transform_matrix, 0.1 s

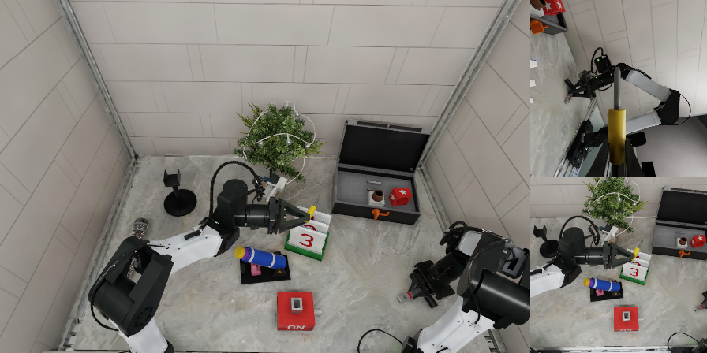R 200 -391 16, -11 30 -95, 94 35 0, 18. L 293 -50 265, 1 -100 -5, -22 -5 97, 15. Camera -129 54 922, 65 -1 -76, 0 -100 1
right matrix: -0.327 0.939 -0.112 0.200 0.889 0.345 0.302 -0.391 0.322 -0.001 -0.947 0.016; gripper: 0.018
left matrix: 0.976 -0.217 0.008 0.293 -0.003 -0.052 -0.999 -0.050 0.217 0.975 -0.052 0.265; gripper: 0.015

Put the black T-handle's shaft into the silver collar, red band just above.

right matrix: -0.321 0.937 -0.135 0.196 0.881 0.348 0.321 -0.387 0.348 -0.016 -0.938 0.038; gripper: 0.003
left matrix: 0.936 -0.309 0.167 0.274 0.079 -0.276 -0.958 -0.022 0.342 0.910 -0.234 0.241; gripper: 0.000
